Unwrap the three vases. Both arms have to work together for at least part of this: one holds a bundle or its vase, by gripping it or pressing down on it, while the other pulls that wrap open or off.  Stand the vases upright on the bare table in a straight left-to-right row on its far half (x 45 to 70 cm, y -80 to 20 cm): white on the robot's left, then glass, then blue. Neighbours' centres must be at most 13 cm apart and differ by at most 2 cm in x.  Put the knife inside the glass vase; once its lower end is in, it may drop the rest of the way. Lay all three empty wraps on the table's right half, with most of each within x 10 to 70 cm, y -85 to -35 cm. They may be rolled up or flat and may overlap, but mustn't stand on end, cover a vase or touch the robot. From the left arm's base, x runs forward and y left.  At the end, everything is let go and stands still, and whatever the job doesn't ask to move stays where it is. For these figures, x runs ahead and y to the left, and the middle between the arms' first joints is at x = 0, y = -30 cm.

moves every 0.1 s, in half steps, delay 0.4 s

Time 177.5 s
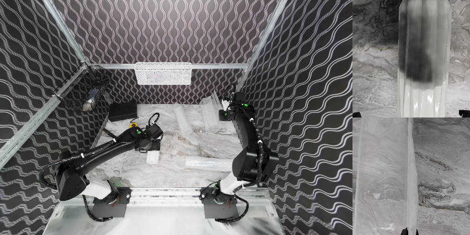C551 R576646371500584554600500501004 L457669328493595531600506504094

L523492501498504488500
L524492503498504488500
L523492501498504488500
L522492503498504488500
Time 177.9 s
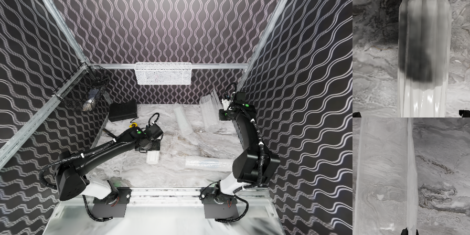C551 R575645371498584555600501502004 L457669328493595531600506504094

L522492503498504488500
L520492504499504490500
L520492504499502490500
L520492504499502490500
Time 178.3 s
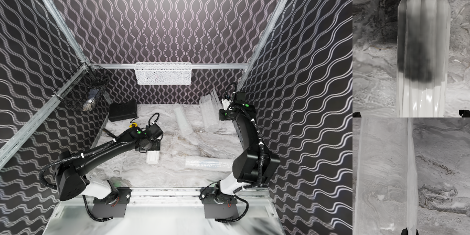C551 R575645372498583555600501503004 L458669328494595531600505504094

L520492504499502490500
L520492504499502490500
L518492504499502490500
R541522472500502500497 L520524529491504491500
R583544445500506500497 L520556552482506491500
R616560419499508498497 L520582559477506493500
R623552419503506497497 L522590547476508491500
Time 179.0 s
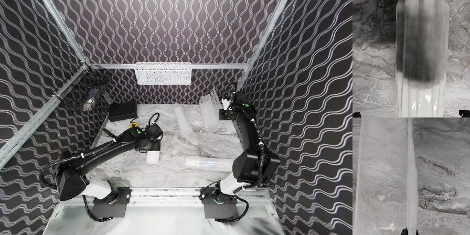C551 R575645372498583555600501503004 L458669328495595530600504503094

R611548429507500496497 L527580529479508488500
R607548435508498497497 L527572523483508487500
R589564449508494497497 L524550515489506487500
R570576464508492497497 L520532508494504489500
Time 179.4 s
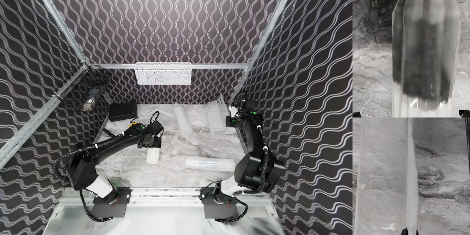C551 R589654361501585553600502496004 L458679334493598521600506504094

R549592484506490498497 L515518501497504491500
R540608493504488501497 L512516498496504493500
R530594501503490501497 L506520494494502496500
R520572504503492501497 L504522494495502497500
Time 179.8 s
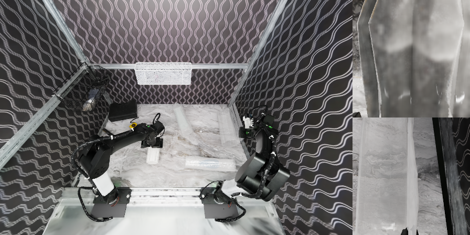C551 R608663349505584554599501490004 L459690338496599513600504502094

R511540509504494499497 L502520493495502497460
R503528509 L502518493495502497460
R497526505501498502533 L504514494497502497460
R496524499499498504533 L504514492494502496460
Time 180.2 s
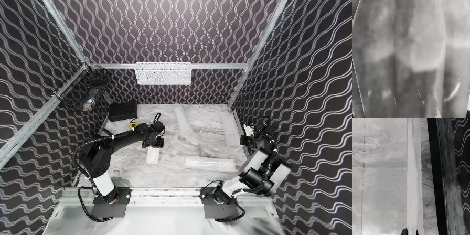C551 R615679346502584554600502493004 L461691339498599513600502501094

R493522498497500505523 L504514492494502496460
R492522496496500506500 L504514492495502497490
R492522496496500506500 L504514492495502497490
R492520494496500508500 L504514492495502497490
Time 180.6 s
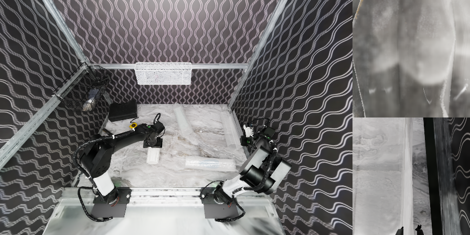C551 R616680347504582557600499494034 L460691339498599513600502501078

R490468489494500508500 L504514492494502496490
R486414484494500508500 L504514492494502496490
R473374482498500507500 L504462513517502494490
R460352482502500506500 L505412534538504494490
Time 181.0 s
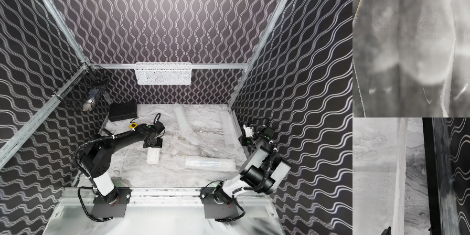C551 R616680347505581558600498495035 L460691339498599513600502501078

R406396479503502516500 L502372556560506490490
R367450479502504525500 L498338581580506488490
R329492486504504532508 L494334603594508485490
R322508490505508534508 L487348614601508485490
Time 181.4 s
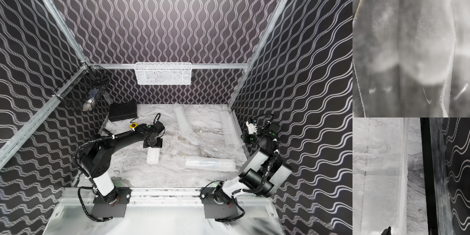C551 R616663347506580560600496495035 L460691339498599515600502501078

R334504496511512532508 L482362622603508487490
R346496505514518529500 L482360630607508485490
R355492508517522526506 L484340640614508483490
R358488511517524526500 L492314646623510478490
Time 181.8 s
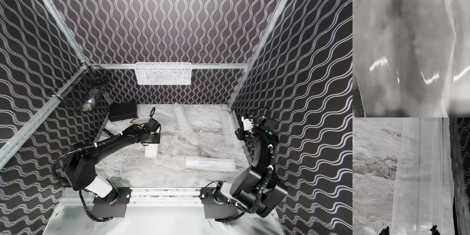C551 R595656346499577563600503498040 L458676346503591542600498497078

R372498513513520534500 L494304658628510474490
R383504516511516540500 L492296667632510471490
R398524515504506556500 L491308687635512470490
R399534515499492566500 L489330702635514470490
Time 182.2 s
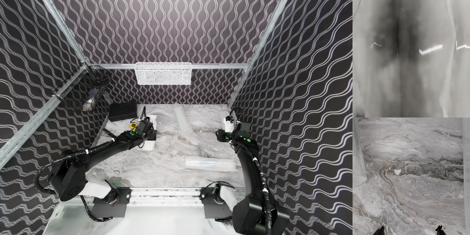C551 R561655345486571569598518502049 L452672360508569572599501488078

R395536514499480574500 L481344709640518472490
R382534514499470580500 L474338718647520472490
R379534515503468577500 L478324699647520472490
R380526521505470572500 L480316675645520473490
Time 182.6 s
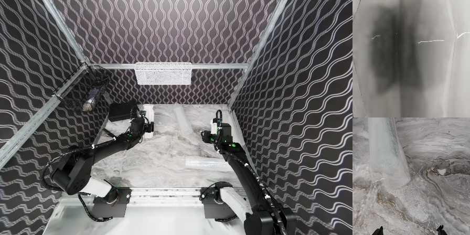C551 R543660345470565570592539503049 L448665380512540591599500487078

R397526532511484558500 L486342614623516478490
R413526544513498544500 L494360557604514484490
R434520547515510531500 L506380506578514489490
R452514552516516522500 L515400482559512493490
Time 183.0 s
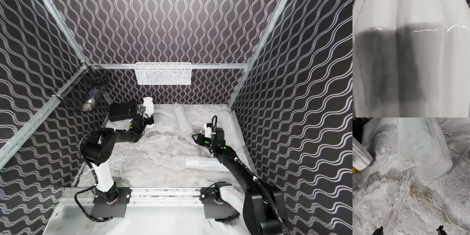C551 R529671346444555562575566509049 L445669403516518597599498484078

R477494544516516516500 L516418484544510494490
R492486534514514510500 L515438487532508496490
R501482521511510507500 L513458489522508497490
R502492512506508504500 L514478491515508499490
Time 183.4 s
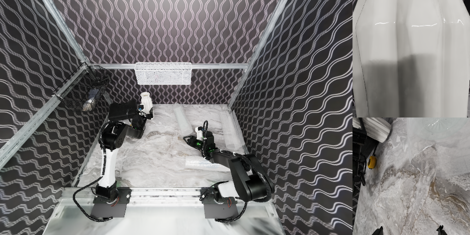C551 R514682349431543558559580510049 L441669417518489598598498481078

R500502506501506502500 L514490491511508501490
R501508502 L512502492506508500490
R501510502 L512502492504506501490
R500510500 L513500494504506501490
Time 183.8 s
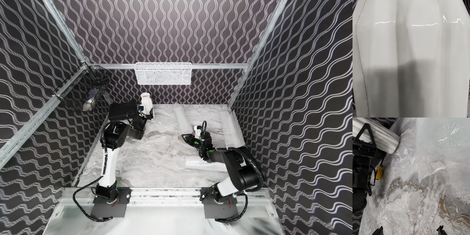C551 R513679353432537563556582513049 L441669416519486597598499481078

R500510500 L513500494504506501490
R500510500 L513500494504506501490
R500510500 L513500494504506501490
R500510500 L513500494504506501490
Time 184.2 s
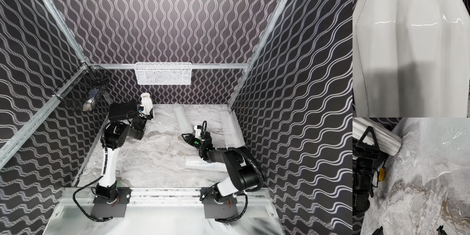C551 R513679353432536564555582513049 L441669416519485597598499481078

R500510500 L513500494504506501490
R501510502 L513500494504506501490
R500510500 L511500494502506499490
R500510500 L509500495
R500510500 L509500497
R500510500 L509500497
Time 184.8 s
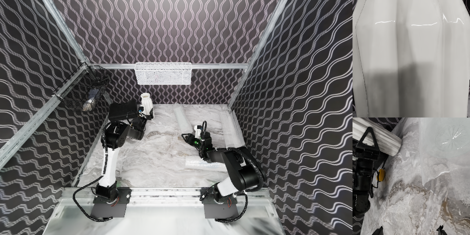C551 R513679353432536564555582513049 L442669416520484597598500480078

R500510500 L509500497
R500510500 L509500497
R500510500 L509500497
R502506499 L509500497
L508500497
L508500497
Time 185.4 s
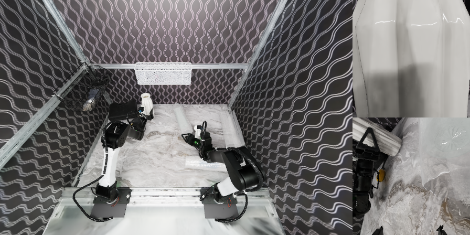C551 R513679354432536564556582512049 L442669416520484597598500480078

L506500498
L504500499
L504500499
L504500499
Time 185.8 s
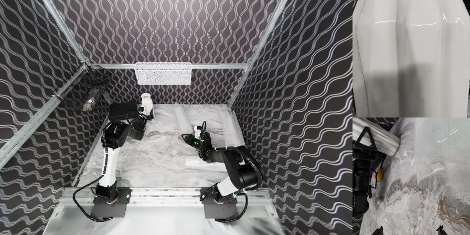C551 R513680353433537564556582511049 L442670415521484596598500479078

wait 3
L502500499500500500518
L502500499500500500518
L500500500500500500516
L491498503
L483498506501494502500
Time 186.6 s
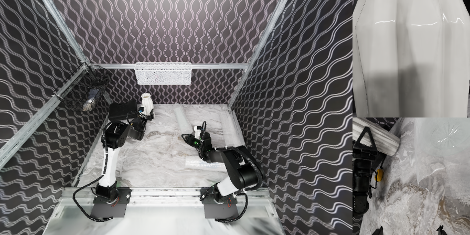C551 R513680353433537564556582511049 L443670415522483596598500478078

L481498506501494502500
R494500525 L472490473495492504500
R490502552 L466482442489492506500
R484500571 L459466417487492506500
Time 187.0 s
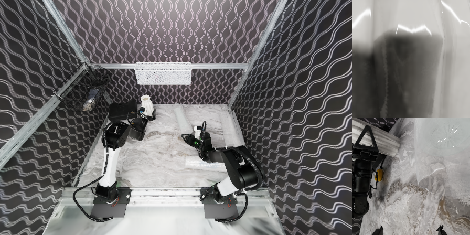C551 R513680353433537564556582511049 L445670414525484595597499475094

R484494577 L459420417495492504500
R489494554 L444410409495492504500
R494500534 L428430399487490506500
R497506518 L408460387475490508500
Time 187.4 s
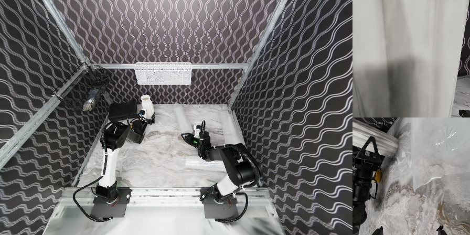C551 R512681359433537564556582511049 L443677405525497597597499475094

R497506516 L394478384470488510500
R496504518 L386488380464488512500
R496502518 L391496376462490513500
R497504516497498499460 L396508372456492515500
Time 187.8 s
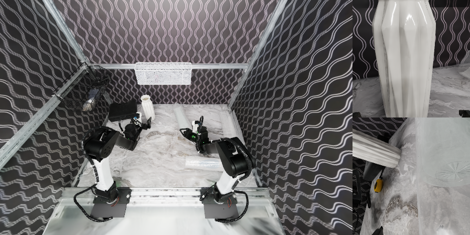C551 R510680365433536565556582512049 L437668386526505597597498474094

R497504511497498499460 L399522369453494516500
R499504509497498499468 L432534405458496514500
R498502507499498498489 L463544439466500511500
R496498508500498500494 L488550470473504509500
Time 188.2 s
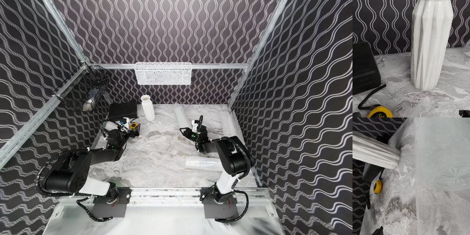C551 R510680367433536565556582512032 L419663366520520596598497481094

R499496509 L490534482484502508500
R499496509 L487510492494498508500
R499496509 L482500497499496511500
R475496481502504499496 L481494500503496509500
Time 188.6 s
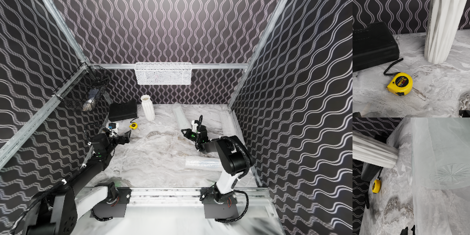C551 R510681367433537565556582511005 L412664355518533593598496483094

R452494451502508499496 L482490502503496509500
R435494425502512499496 L482490502505496509500
R430486411501514502497 L480488503505494509500
R431482413501516502497 L480488503506494511500
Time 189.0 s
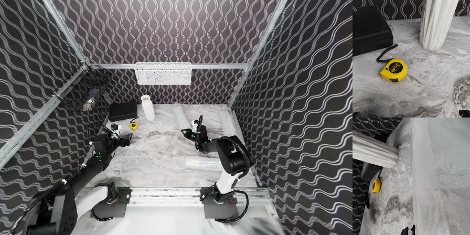C551 R510681366433537564556582511004 L413668353520539590598494481094

R432484415501518504497 L480488503506494511500
R435484418501518504497 L480488503506494511500
R439486419501520504497 L480488503506494511500
R444486420499522504497 L480488503506494511500
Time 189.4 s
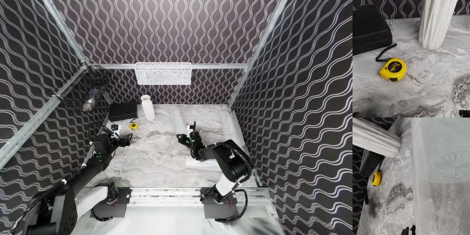C551 R498682353437538567559581509003 L413668353521540589598494480094

R445488417499522504497 L480488503505494509500
R447492418499524503497 L484488501504494507500
R449492422498524501497 L490490501504496505500
R454478437499524503497 L492492503
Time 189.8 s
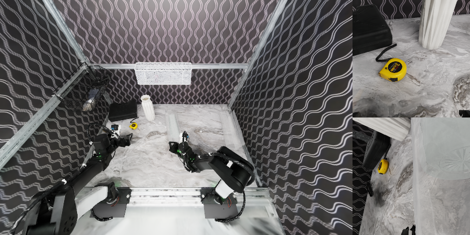C551 R486681340440537570559580507003 L413668353520540589598495480094

R463468451500522500497 L494494502
R484450476499518498497 L494494502
R497430491499514498497 L494494502
R508402504502512499497 L494494502
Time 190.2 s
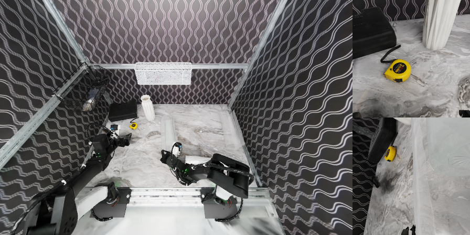C551 R474679323444536574558582504003 L411668353518539590598498481094

R506384504503508503497 L494494502
R500386500 L494494502
R501392497 L496494501
R499386498 L496494501
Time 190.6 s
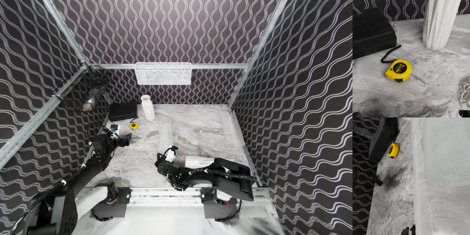C551 R471672320449538577560580500003 L411668353518539590598498481094

R501384497 L498494501
R505380496 L498494501
R514382497 L498494501
R528392497501500491497 L498494501
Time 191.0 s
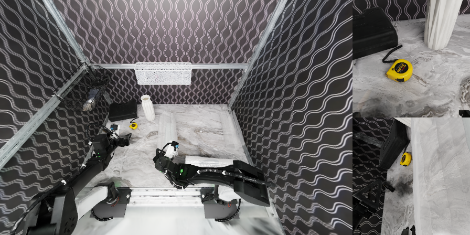C551 R471657320450538578559581498003 L411668353517539590598499482094

R536396501500500487497 L498496501
R534428501497500486497 L498496501
R529458499497498486497 L501496502
R522494497497498486497
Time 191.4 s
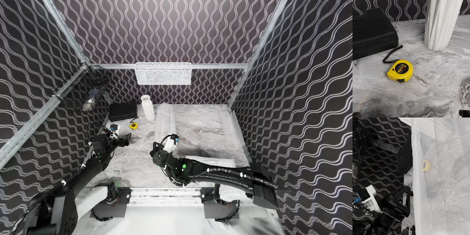C551 R470639321448533579554584500003 L411667353517539591598499482094

R515506495497498486497 L500496500
R511500494499498492497 L501496502
R509494497500498494497 L501496502
R508490497
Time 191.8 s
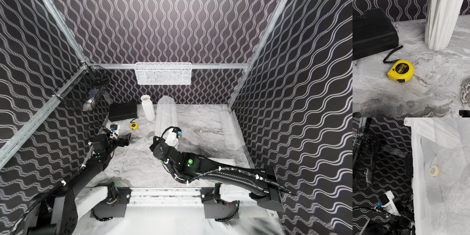C551 R473626321449534579555583499003 L411667353517539591598499482094

R508490497 L501496502
R506488498 L501496502
R506488498 L501496502
R506488498 L501496502
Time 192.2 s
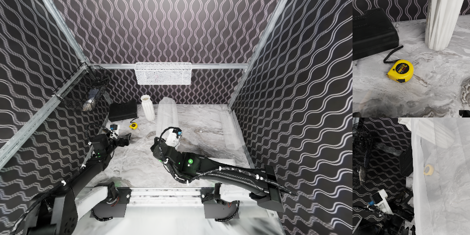C551 R474628321450537578558582499003 L411667353517539591598499482094

R506486498
R506486498
R506488498
R506486498
R506486498
R506486498
R506486498
R506486498
R506488498
R506490498
R504494499
R502494499
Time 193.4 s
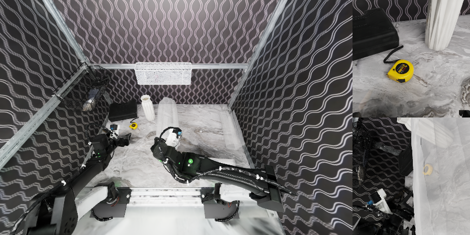C551 R474628321450537578558581499003 L411667353517539591598499482094

R502494499
R502494499
R502496499
R502496499
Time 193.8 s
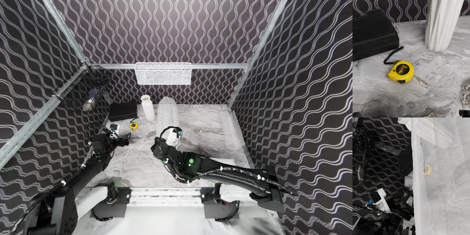C551 R474627321450537578559581499003 L411667354517538591598499482094

R533504542498504475497
R563512582496508449497
R587520616495512428497
R592542617490510413497
R591566609484506402497
R592570606481506399497
R594564606482504401497
